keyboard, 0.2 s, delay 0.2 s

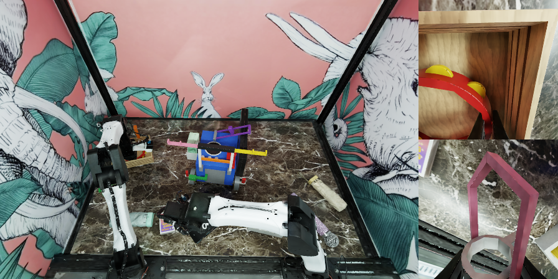R -12 778 239, 7 98 19, 79 -17 59, 53. L -357 863 579, 9 100 -3, 25 -5 -97, 8. Camera 888, 0 77 63, 100 -1 0

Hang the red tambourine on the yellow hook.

R> d20 r13 w6 e2 j1 x11 L> x8
